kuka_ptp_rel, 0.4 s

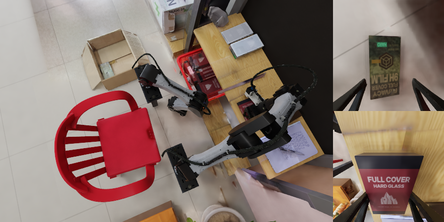R joints 14 135 109 -66 -1 -76, 431 -118 470, -4 0 -100, 100 0 -4, 74. L joints -48 195 63 47 -27 -106, 177 151 67, 39 25 -89, 81 -54 21, 93. Camera -26 -98 1232, 8 19 -98, 93 -37 0

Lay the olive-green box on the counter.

R: GRIP(68.4)
L: PTP_REL {A1 1.09, A2 2.74, A3 1.31, A4 2.22, A5 0.08, A6 2.03}
